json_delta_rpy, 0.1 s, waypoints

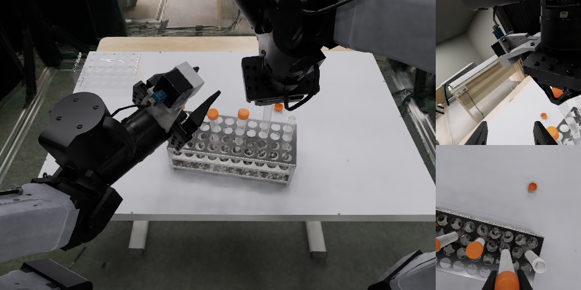R 313 -73 181, 42 0 -91, 10 -99 5, 20. L 284 37 232, 72 -69 9, -59 -67 -46, 45. Camera -56 14 549, 59 0 -81, 0 -100 0

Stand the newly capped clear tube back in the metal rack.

{"right": {"position": {"x": 3.8, "y": 2.3, "z": -9.3}, "rotation": {"roll": 0.9, "pitch": -1.1, "yaw": 0.0}, "grip": 0.10}, "left": {"position": {"x": 0.9, "y": -0.7, "z": 0.3}, "rotation": {"roll": 0.2, "pitch": 0.1, "yaw": 0.3}}}
